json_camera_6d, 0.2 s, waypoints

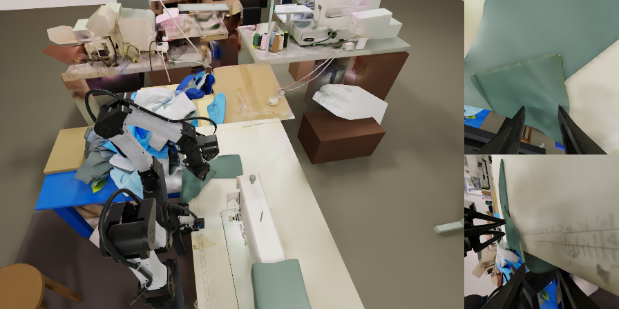R -186 220 970, 27 -19 94, -2 98 20, 43. L -139 87 1052, 6 61 79, 71 53 -46, 46. Camera 875, 0 -66 -75
{"right": {"position": [-0.186, 0.220, 0.970], "rotation": [0.961, 0.077, -0.265, -0.023, 0.979, 0.201], "gripper": 0.043}, "left": {"position": [-0.139, 0.087, 1.052], "rotation": [0.698, -0.592, 0.402, 0.713, 0.527, -0.463], "gripper": 0.046}}

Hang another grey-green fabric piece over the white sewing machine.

{"right": {"position": [-0.190, 0.204, 0.970], "rotation": [0.965, 0.110, -0.238, -0.059, 0.975, 0.212], "gripper": 0.044}, "left": {"position": [-0.135, 0.094, 1.057], "rotation": [0.650, -0.630, 0.426, 0.757, 0.483, -0.440], "gripper": 0.045}}
